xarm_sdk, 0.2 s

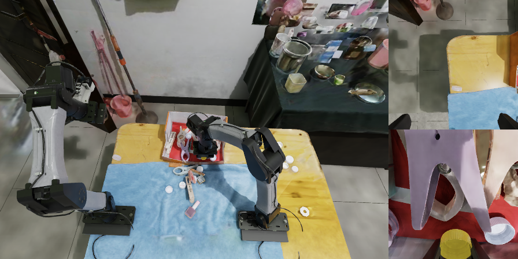R 266 -66 41, 0 1 -100, 7 -100 -1, 30. L 275 351 312, 46 -2 -89, -2 -100 1, 92. Camera -174 -13 923, 55 0 -83, 3 -100 3
right.set_servo_cartesian([265.5, -66.1, 40.7, -179.4, 0.0, 4.0])
right.set_gripper_position(278)
left.set_servo_cartesian([275.2, 350.8, 312.0, 179.3, -27.1, -1.0])
left.set_gripper_position(850)

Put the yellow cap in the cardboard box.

right.set_servo_cartesian([266.3, -70.0, 27.4, -180.0, 0.8, 4.9])
right.set_gripper_position(224)
left.set_servo_cartesian([275.2, 350.7, 312.1, 179.3, -27.1, -1.0])
